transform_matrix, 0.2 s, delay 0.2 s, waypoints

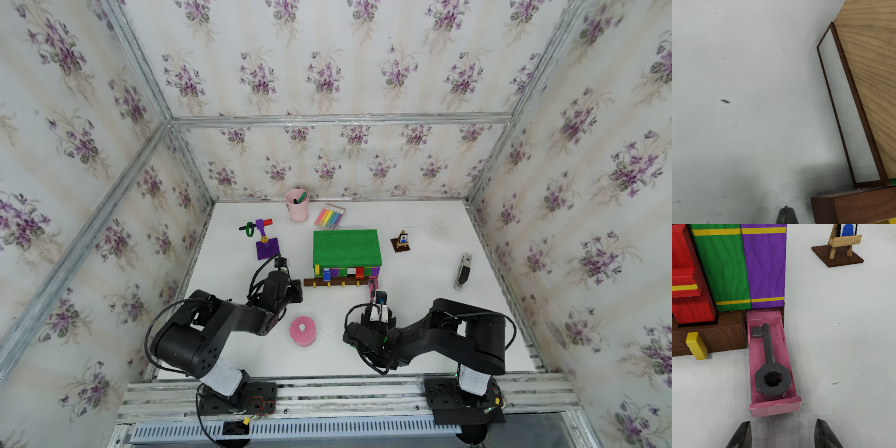R 250 -98 29, 91 -15 -39, -15 -99 2, 39. L 333 173 31, 75 -26 -61, -9 -95 29, 0. Camera -118 48 884, 64 -2 -77, -2 -100 0
right matrix: 0.390 -0.150 0.908 0.250 -0.040 -0.988 -0.147 -0.098 0.920 0.021 -0.392 0.029; gripper: 0.039
left matrix: 0.654 -0.093 0.751 0.333 0.165 -0.951 -0.261 0.173 0.738 0.295 -0.607 0.031; gripper: 0.000

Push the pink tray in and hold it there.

right matrix: 0.394 -0.152 0.906 0.250 -0.039 -0.988 -0.148 -0.100 0.918 0.023 -0.396 0.028
left matrix: 0.654 -0.093 0.750 0.333 0.166 -0.950 -0.263 0.174 0.738 0.297 -0.606 0.031
